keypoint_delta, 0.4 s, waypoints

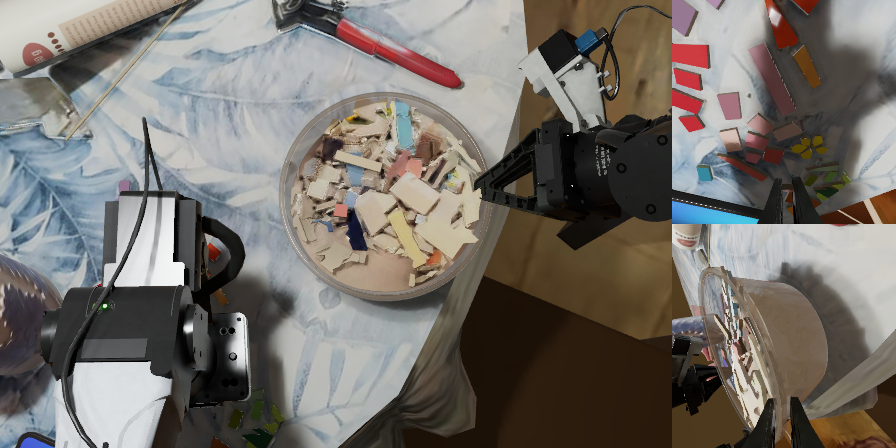R 128 732 163, -76 65 -2, 65 76 3, 13. L -117 763 14, 2 100 -6, 100 -1 7, 9. Camera 807, 0 98 18, 100 0 0

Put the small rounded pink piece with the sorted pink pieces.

R500500500503503500497496500 L501532496495497479504496479
